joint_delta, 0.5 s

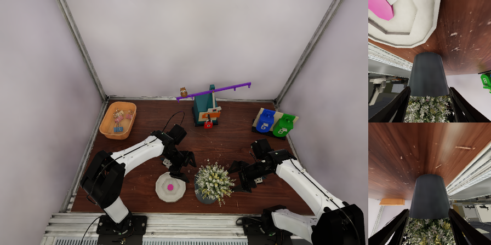R joints 14 65 44 -62 -38 101, 152 -153 114, -7 64 -77, -100 -8 2, 71. L joints -38 93 66 -50 38 -107, 188 23 115, -26 -58 -77, 90 -43 2, 73. Camera -147 63 894, 62 -1 -79, 0 -100 2

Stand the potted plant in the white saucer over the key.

R529497481542505540501 L484505489521497481501
